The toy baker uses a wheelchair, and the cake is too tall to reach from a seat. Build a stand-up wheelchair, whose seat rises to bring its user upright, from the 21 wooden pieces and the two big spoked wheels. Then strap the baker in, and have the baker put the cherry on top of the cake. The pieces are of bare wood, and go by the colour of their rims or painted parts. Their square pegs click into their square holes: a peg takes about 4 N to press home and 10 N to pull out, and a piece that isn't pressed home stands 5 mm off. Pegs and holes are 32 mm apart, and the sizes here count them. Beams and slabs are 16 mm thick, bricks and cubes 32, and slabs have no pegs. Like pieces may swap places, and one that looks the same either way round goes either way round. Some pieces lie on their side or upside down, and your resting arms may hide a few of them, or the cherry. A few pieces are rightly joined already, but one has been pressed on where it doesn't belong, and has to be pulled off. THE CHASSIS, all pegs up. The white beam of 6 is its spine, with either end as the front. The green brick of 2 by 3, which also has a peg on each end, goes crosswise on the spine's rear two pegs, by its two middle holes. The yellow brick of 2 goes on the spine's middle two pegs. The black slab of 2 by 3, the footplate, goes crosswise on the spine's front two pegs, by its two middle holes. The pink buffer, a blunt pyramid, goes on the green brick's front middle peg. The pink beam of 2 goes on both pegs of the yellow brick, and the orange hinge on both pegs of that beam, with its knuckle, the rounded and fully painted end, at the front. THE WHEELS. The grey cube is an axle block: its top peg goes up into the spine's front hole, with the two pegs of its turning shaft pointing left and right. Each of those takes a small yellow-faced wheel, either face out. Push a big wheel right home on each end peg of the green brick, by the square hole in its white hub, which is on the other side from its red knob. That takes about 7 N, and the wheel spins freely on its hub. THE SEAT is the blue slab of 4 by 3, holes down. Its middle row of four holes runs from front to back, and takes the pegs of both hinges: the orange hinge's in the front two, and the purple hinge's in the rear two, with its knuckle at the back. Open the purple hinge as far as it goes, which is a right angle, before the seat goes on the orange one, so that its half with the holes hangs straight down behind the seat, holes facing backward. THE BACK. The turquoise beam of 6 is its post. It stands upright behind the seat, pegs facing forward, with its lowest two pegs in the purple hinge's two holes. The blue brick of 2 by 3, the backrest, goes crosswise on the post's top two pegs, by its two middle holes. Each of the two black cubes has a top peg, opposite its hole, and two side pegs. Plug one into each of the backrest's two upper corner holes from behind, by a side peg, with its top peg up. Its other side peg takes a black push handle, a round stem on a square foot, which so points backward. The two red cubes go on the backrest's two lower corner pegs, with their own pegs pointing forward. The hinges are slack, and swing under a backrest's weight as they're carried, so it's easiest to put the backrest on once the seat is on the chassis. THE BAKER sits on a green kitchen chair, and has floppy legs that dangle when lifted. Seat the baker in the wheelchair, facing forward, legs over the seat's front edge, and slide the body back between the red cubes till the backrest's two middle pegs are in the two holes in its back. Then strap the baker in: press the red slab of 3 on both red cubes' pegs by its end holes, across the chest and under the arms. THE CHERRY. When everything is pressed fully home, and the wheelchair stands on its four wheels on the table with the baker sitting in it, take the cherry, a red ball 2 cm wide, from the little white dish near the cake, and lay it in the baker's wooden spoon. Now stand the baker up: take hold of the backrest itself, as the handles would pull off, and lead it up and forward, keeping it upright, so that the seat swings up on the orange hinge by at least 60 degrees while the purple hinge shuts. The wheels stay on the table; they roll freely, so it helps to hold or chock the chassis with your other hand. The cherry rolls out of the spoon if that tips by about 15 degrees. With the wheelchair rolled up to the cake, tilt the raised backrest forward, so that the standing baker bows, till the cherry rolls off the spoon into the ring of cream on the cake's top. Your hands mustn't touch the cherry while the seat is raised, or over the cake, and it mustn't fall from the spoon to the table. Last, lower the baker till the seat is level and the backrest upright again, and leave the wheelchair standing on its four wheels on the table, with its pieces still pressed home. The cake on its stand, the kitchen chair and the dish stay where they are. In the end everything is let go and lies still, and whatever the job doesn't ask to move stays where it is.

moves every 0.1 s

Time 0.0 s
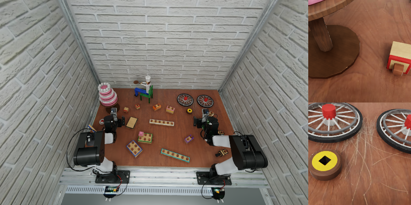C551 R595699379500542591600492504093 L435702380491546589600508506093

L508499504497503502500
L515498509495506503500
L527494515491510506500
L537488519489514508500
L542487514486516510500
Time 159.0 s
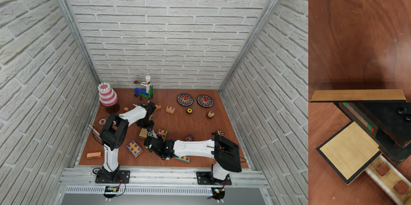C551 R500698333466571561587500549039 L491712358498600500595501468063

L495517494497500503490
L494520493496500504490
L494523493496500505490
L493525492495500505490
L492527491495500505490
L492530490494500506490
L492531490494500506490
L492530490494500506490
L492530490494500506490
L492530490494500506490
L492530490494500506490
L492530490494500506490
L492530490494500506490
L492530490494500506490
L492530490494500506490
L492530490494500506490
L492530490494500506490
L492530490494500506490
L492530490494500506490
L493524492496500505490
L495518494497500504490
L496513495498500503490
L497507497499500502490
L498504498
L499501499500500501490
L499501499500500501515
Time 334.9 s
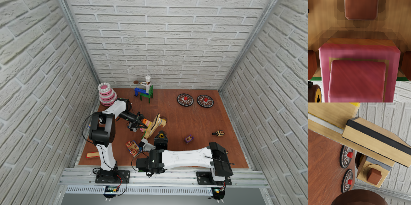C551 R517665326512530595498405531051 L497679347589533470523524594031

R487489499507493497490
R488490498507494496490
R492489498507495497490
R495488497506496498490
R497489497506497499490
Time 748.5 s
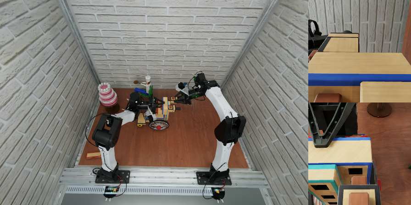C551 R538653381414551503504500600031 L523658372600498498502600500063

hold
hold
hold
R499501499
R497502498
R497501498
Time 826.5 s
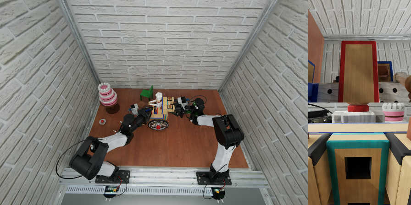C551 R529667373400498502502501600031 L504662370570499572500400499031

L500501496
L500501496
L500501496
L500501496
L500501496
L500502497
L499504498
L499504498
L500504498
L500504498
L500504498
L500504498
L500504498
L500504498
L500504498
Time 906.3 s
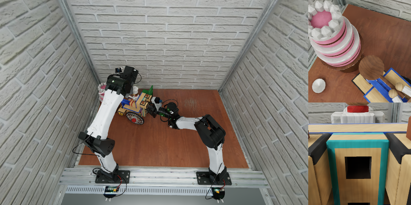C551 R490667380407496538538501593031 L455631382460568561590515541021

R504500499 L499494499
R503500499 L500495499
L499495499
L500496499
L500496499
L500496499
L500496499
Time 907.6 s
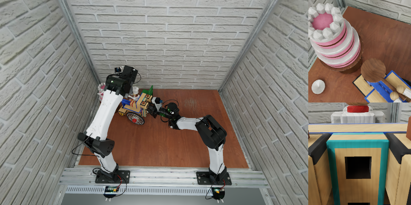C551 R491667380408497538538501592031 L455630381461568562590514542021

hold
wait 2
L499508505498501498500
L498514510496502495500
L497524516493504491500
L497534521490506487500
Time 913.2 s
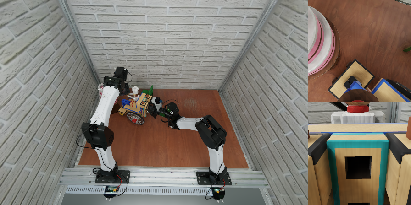C551 R491667380408497539539501592031 L451652397482582554595500532033

L500497499
L500497499
L500497499
L502487493
L505477486
L508463476501503501500
L508453468502505503500
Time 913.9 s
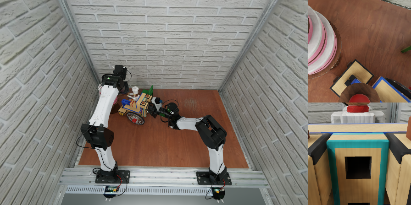C551 R491667380408497539539501592031 L451648396482581555595499532033

L506464469504511507506
L502475472506516510506
L497486477508518513507
L497488487511520515505
L498490493513520515507
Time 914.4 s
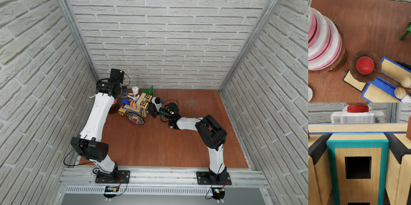C551 R491667380408497539539501592031 L452642384484576563599510513043

L499489496515521516505
L499489495516521516506
L499488494517520516500
L501488496517520517506
L504489498517520517500
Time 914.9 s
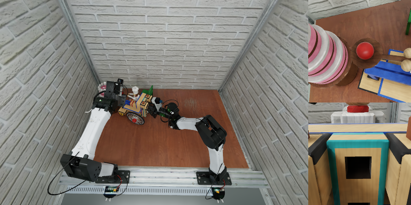C551 R491667380408497539539501592031 L451644379487565575595530491052

L506490501517520517506
L508491502516520517500
L508490501516519517505
L509489500517519518500
L509490498517518518505
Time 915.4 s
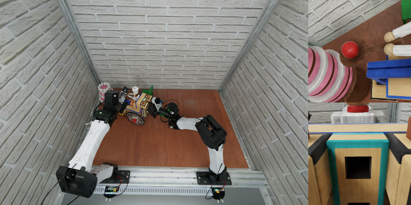C551 R491667380408497539539501592031 L453648376493553585582551475060

L509490497517518518500
L509491496518517519506
L510491495518517519500
L510492493518516520505
L511491493519516520500
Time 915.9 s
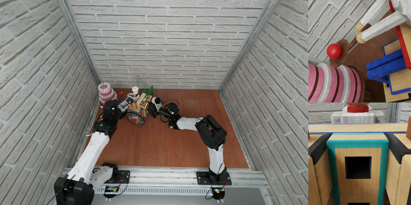C551 R491667380408497539539501592031 L454653372500540592561573469068

L516491494519516519505
L521491496519517518500
L526490497519518517506
L530490496519519516505
L532490494520520516506
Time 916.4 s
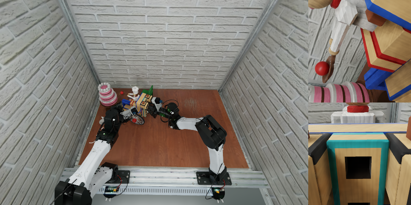C551 R491667380408497539539501592031 L460657370510527596537589471076

L532489491520519516500
L531489489521518516506
L529488487521517515500
L522486490518513511500
L519485490516511509500
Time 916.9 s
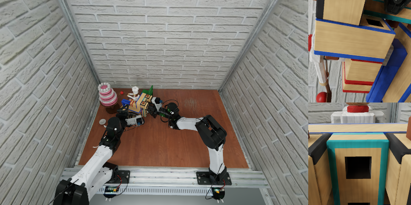C551 R491667380408497539539501592031 L468660366524515596514597482082

L518484490515510507500
L517488489514510507500
L515490490512509506500
L512490492510507504500
L512489492509507503505
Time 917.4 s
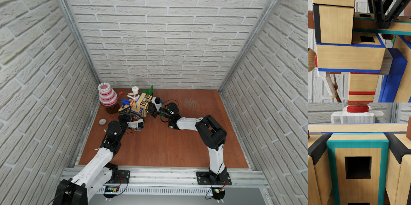C551 R491667380408497539539501592031 L471660364530507595503600491083

L512490491509507503505
L513492490509507503500
L513493490508507503500
L510492493507505501500
L508490495506504500500
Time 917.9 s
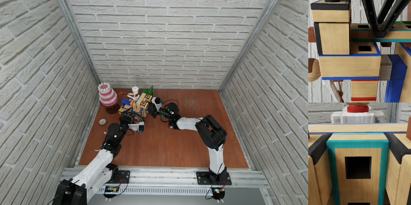C551 R491667380408497539539501592031 L474660362534503594498600497086

L507491496505503499500
L506492496503503499500
L506494496503503498500
L505494496502503498500
L505495496502503498500
L505495496502503498500
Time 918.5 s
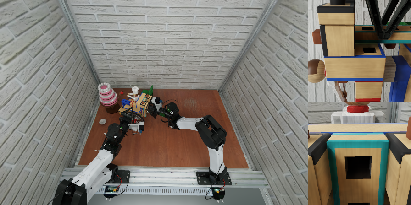C551 R491667380408497539539501592031 L474659362535502594498600499087

L505495497502503498500
L505495497502503498500
L505495497502502498500
L504495497502502498500
L504495497502502498500
L504495497502502498500
L504495497502502498500
L504495497502502498500
L504495497502502498500
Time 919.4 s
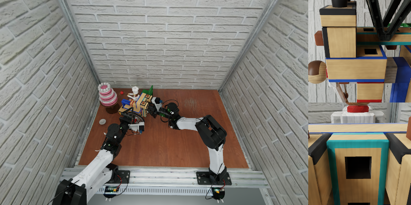C551 R491667380408497539539501592031 L474659361536501593498600500087

L504496498
L503498499
L502499499
hold
hold
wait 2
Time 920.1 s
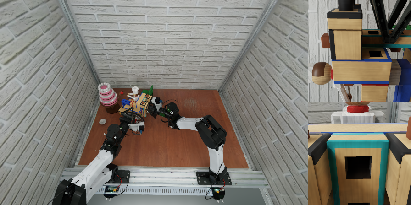C551 R491667380408497539539501592031 L475658361537499593499600501087

L509501512500501500500
L514501523500501502500
L517499531
L513492529503499502500
L508481524507499500500
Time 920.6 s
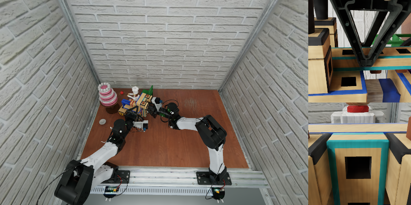C551 R491667380408497539539501592031 L481664368540506591497600495087

L505475521508498499500
L504480520507498500500
L502484515505498500500
L502485514505498500500
R499500498 L502486514504498500500
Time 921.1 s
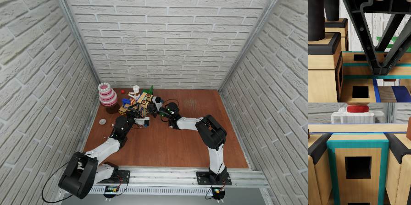C551 R492667381409497541541504591031 L483662372540502592498600499087

R499501497 L502486516504497500500
R498501496503498499490 L502487516503497501500
R497502495504498498490 L503488516503498501500
R496502494504497498490 L502488516503498501500
R495502492505496498490 L501489514503498501500
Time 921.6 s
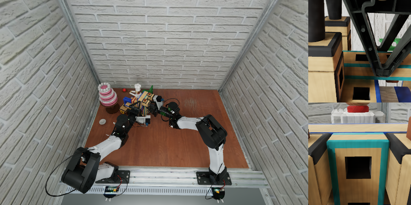C551 R493667383410496544543506590031 L484661375540502591498600499087

R494502490505496497490 L500489511503498501500
R493502489506495497490 L499489510503497501500
R493502489506495497490 L499489509502497501500
R493503489506495497490 L499489509502497501500
R493502488506495497490 L499489509502498501500
R493502489506495497490 L499490509502498501500
R493502489506495497490 L499489509502498501500
R493502489506495497490 L499489509503497501500
R493503489505495497490 L499489509503497501500
R493502488506495497490 L499489509502497501500
R493502489505495497490 L499489509503498501500
R493502489505495497490 L499489509502498501500
R493502489505495497490 L499489509503498501500
R493502489505495497490 L499489509502497501500
R493502489505495497490 L499489509502497501500
R493502489505495497490 L499489509503497501500
R493502489505495498490 L499489509503498500500
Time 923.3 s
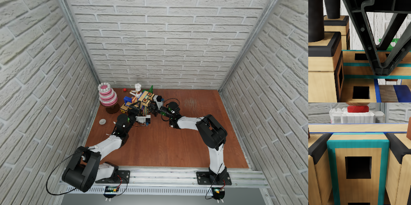C551 R493667384411496544544505590031 L484661376540502592497600499087

R493502489504495498490 L499488509503498500500
R493502488503495499490 L499488509503498500500
R492502488503495499490 L499488509503497500500
R492502488503495499490 L499488509503497500500
R492501488503495499490 L499488509503498500500
R492502488503495499490 L499488508503498500500
R492502488502495499490 L499488508503498500500
R493502488503495499490 L498489506503497500500
R492502488502495499490 L497489505503497500500
R492502488502495499490 L497489503503498500500
R492502488503495499490 L496490501503498500500
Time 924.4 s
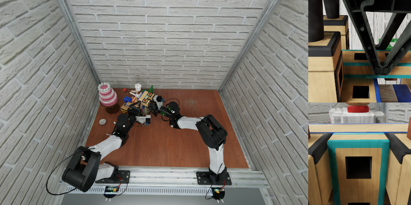C551 R494667384411497545544503590031 L484661376540502592497600499087

R492502488502495499490 L495491499503498500500
R493502488502495499490 L494491498503497500500
R493501489501495500490 L494491498503497500500
R494501490500496500490 L494490498503497500500
R494501491499496501490 L494489497503498500500
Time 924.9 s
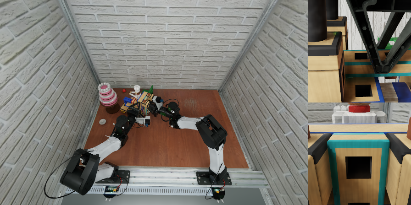C551 R493667383410497542543498590031 L483661374540501592498600500087

R495500492498496502490 L494491496503498500500
R497500494496497503490 L494496496
R498500495495497503490 L493501496
R498500495494497503490 L493501496
R498500495494497503490 L493500495
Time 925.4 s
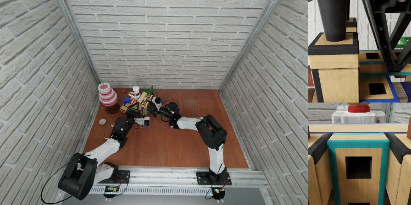C551 R492667382409497542542495591031 L483659372540499592499600502087

R498501496494497503490 L493501495499498502500
R498501495494497503490 L493503496499498502500
R498500496494498503490 L493505496498498502500
R498500496494498503490 L493507496497498503500
R498500496494498503490 L493506496497498503500
